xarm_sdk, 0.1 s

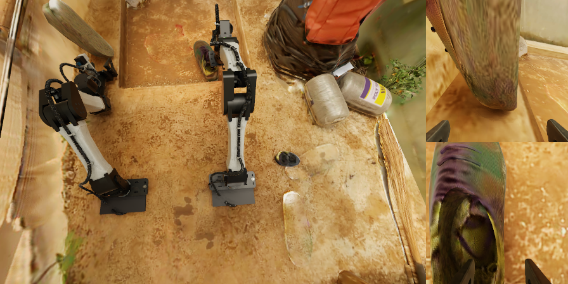R 588 -205 41, 48 9 -87, 18 -98 0, 48. L 598 364 46, 100 2 -3, 2 -98 20, 93. Camera -10 -123 744, 25 -5 -97, -6 -100 3
right.set_servo_cartesian([588.1, -204.7, 41.3, 180.0, -29.0, 10.5])
right.set_gripper_position(430)
left.set_servo_cartesian([598.2, 363.7, 46.1, 98.6, -78.5, 82.6])
left.set_gripper_position(837)

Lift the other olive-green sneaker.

right.set_servo_cartesian([597.0, -201.1, 12.0, 180.6, -30.5, 9.2])
right.set_gripper_position(435)
left.set_servo_cartesian([575.9, 370.9, 88.0, 75.6, -76.6, 105.4])
left.set_gripper_position(848)
